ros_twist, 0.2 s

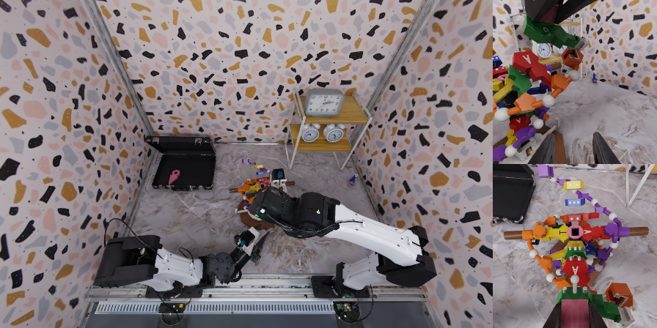R 192 -35 301, 70 11 -70, 13 -99 -2, 20. L 136 -9 197, 72 -69 6, -69 -72 0, 34. Camera -129 62 879, 64 -2 -77, 0 -100 2

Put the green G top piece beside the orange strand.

right_twist: {linear: {x: 0.012, y: 0.000, z: -0.011}, angular: {x: -0.01, y: 0.00, z: 0.00}}
right_gripper: {position: 0.000}
left_twist: {linear: {x: 0.000, y: 0.000, z: 0.000}, angular: {x: 0.00, y: 0.00, z: 0.00}}
left_gripper: {position: 0.035}
